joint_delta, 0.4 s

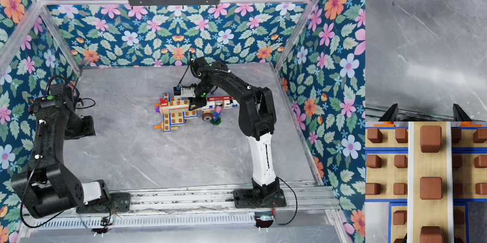R joints 25 126 111 -63 -21 -64, 402 -48 101, -1 40 -92, 100 3 0, 32. L joints 15 73 66 -74 2 5, 224 365 172, 14 3 -99, 17 -98 -1, 56. Camera -148 10 877, 51 -2 -86, -3 -100 1

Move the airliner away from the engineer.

R501483501515488503468 L500500500500500500501
